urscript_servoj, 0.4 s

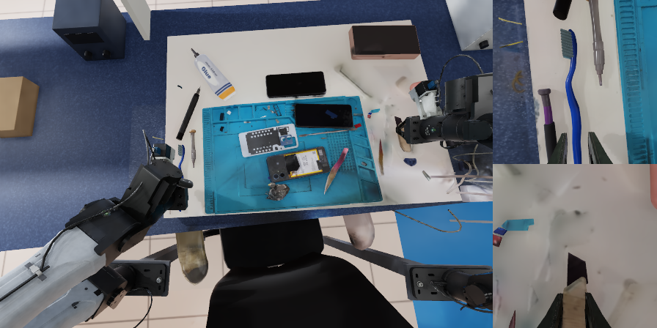R joints 10 108 63 -24 0 1, 396 -333 13, 34 6 -94, 15 -99 -1, 22. L joints -34 73 32 -26 -11 -32, 231 282 36, 42 -5 -91, -1 -100 6, 22. Camera 160 100 608, 22 1 -98, 1 -100 -1
servoj([0.1706, 1.8860, 1.0954, -0.4251, 0.0023, 0.0216]) # right
rq_move(194) # right
servoj([-0.5949, 1.2749, 0.5501, -0.4534, -0.1915, -0.5651]) # left
rq_move(195) # left

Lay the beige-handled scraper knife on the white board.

servoj([0.2345, 1.7647, 1.1214, -0.4843, -0.0759, 0.1350]) # right
rq_move(255) # right
servoj([-0.6754, 1.2664, 0.6448, -0.4865, -0.1934, -0.6589]) # left
rq_move(196) # left
